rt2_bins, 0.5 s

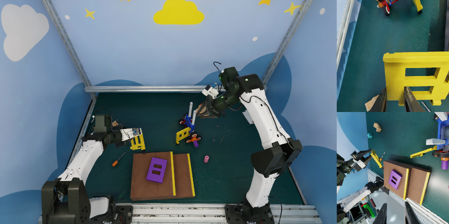R 329 -93 308, 1 68 -73, 9 -73 -68, 27. L 327 229 152, 53 -49 -70, -84 -21 -49, 23. Camera -126 36 892, 63 1 -78, 0 -100 -1

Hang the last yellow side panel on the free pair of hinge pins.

0 113 138 134 130 80 183 178 119 82 141 130 83 70 255
